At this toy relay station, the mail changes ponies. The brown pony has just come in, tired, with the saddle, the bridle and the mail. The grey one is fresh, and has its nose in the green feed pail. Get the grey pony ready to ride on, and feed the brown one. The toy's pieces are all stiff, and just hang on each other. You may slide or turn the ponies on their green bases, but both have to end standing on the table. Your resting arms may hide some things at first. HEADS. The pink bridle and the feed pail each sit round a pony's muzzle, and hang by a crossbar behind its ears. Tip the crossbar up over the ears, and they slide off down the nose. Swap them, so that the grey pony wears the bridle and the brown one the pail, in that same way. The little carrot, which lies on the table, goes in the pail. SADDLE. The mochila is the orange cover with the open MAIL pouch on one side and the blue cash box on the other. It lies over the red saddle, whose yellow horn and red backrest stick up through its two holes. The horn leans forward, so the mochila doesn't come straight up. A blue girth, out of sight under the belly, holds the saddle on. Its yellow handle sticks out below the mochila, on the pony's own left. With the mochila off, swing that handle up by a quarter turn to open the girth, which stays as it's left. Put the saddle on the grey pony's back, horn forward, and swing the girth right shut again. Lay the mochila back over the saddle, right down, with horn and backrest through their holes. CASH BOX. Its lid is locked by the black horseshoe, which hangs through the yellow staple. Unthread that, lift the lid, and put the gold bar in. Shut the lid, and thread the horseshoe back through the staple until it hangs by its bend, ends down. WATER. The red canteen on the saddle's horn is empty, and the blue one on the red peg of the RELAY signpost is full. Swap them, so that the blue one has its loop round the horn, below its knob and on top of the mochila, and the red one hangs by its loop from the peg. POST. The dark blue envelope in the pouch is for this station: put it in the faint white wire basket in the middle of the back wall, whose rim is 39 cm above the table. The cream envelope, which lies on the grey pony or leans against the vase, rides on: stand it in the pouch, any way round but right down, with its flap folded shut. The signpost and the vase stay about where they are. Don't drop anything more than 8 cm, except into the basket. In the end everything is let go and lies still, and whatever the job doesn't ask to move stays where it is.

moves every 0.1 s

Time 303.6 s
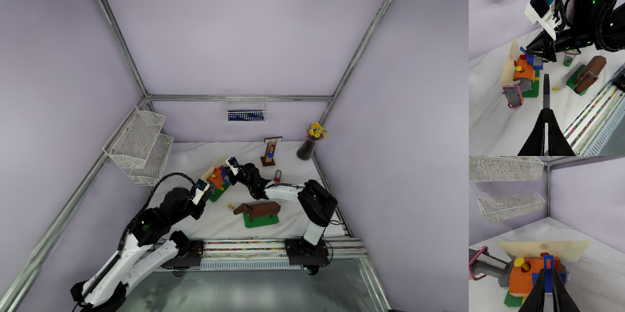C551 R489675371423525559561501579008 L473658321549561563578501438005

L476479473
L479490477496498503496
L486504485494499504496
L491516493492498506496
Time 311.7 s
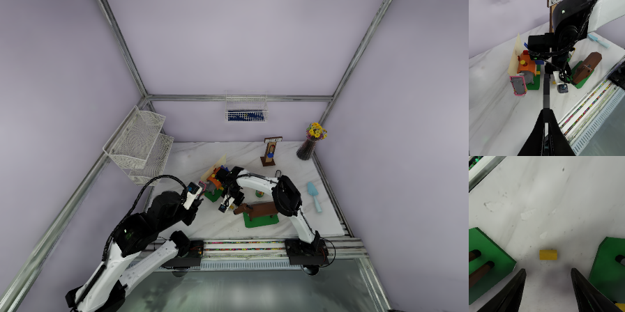C551 R499713336491598484415501553063 L467655315547564561579501439005

R497507498
R497505498
R497505498
R496506498
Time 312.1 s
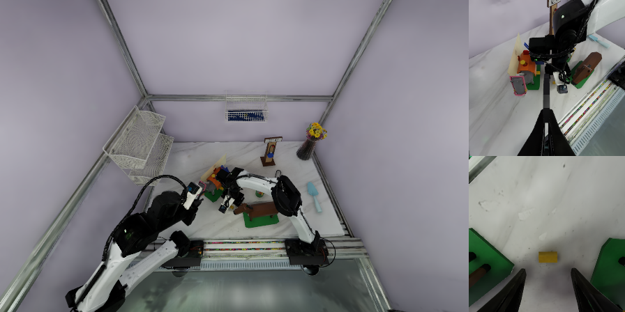C551 R499715336490598484415500553063 L467655315547564561579501439005

R497508497
R497509496
R496510496
R496510496
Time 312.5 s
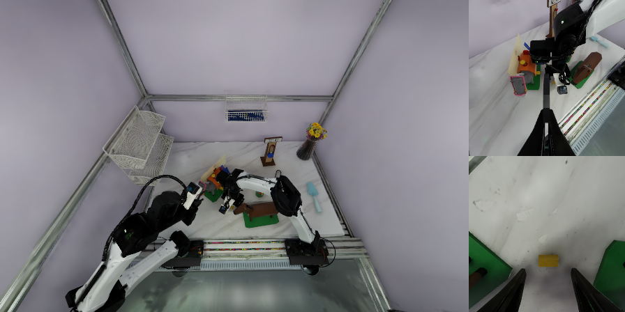C551 R499717336490598485415499552063 L467655315547564561579501439005

R496510496
R497512496
R498514496
R498514496
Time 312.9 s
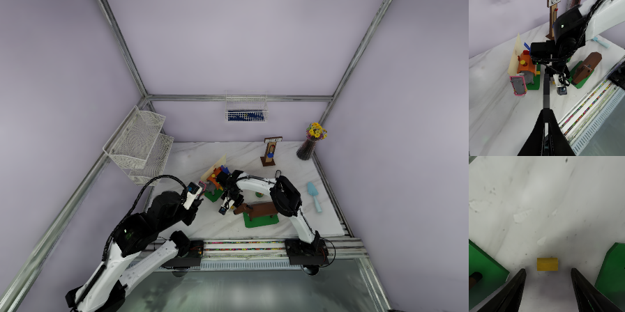C551 R499719335489598485415498552063 L467655315547564561579501439005

R498513497
R498511497
R498509496
R499509496
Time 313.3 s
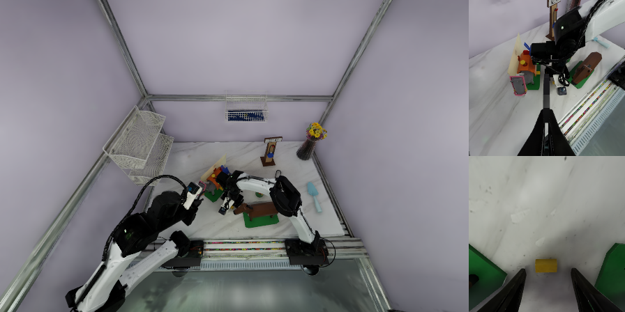C551 R498719335488598486415497552063 L467655315547564561579501439005

R500509496
R500509496
R501509498
R501507499
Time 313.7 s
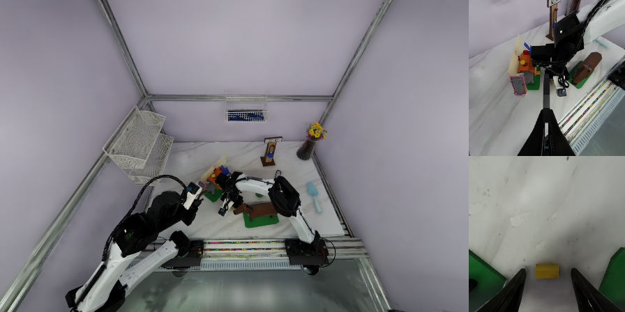C551 R498721334490598485415499553063 L467655315547564561579501439005

R501503500
R500500500
hold
R500499500500500500460
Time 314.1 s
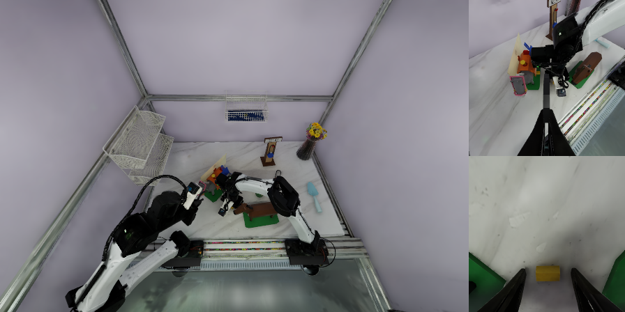C551 R498722334490598485415500553055 L467655315547564561579501439005

R500499500500500500460
R500499500500500500460
R500499500500500500468
R500499500500500500468
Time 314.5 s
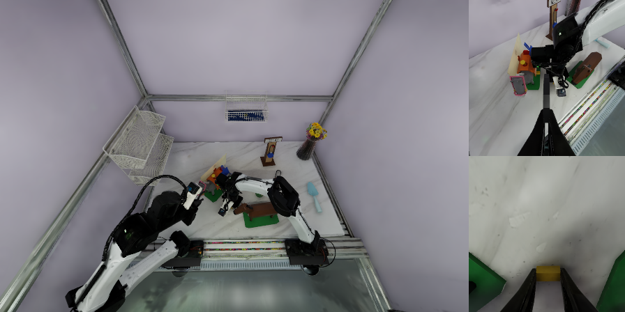C551 R498722334490598484415500553032 L467655315547564561579501439005

R500499500500500500468
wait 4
R498487502501500501490
R497476503501500502490
R498470503
R499467503
R501463502500503502490
